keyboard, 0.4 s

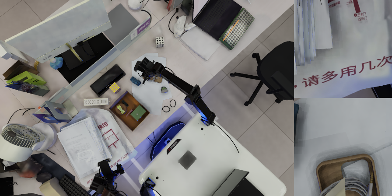R -4 1182 326, -25 96 15, 43 -3 90, 12. L -215 1102 -281, -12 94 32, 93 0 37, 87. Camera 1279, 0 99 13, 100 0 0

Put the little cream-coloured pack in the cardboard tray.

R> a20 r13 s52 k1 q15 l1 x5
